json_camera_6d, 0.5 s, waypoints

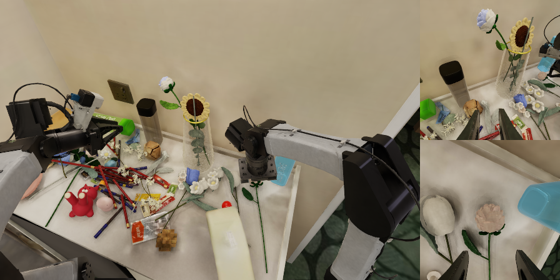R 148 118 746, 17 48 86, 98 -13 -12, 55. L -253 -35 638, 68 -26 68, 71 50 -51, 24. Camera 704, 0 -68 -73
{"right": {"position": [0.148, 0.118, 0.746], "rotation": [-0.051, -0.866, 0.498, 0.984, -0.129, -0.123], "gripper": 0.055}, "left": {"position": [-0.253, -0.035, 0.638], "rotation": [0.205, -0.827, -0.523, 0.705, 0.495, -0.507], "gripper": 0.024}}

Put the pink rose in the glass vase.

{"right": {"position": [0.145, 0.109, 0.750], "rotation": [-0.043, -0.870, 0.491, 0.987, -0.114, -0.116], "gripper": 0.054}, "left": {"position": [-0.253, -0.036, 0.638], "rotation": [0.206, -0.824, -0.527, 0.705, 0.499, -0.504], "gripper": 0.024}}
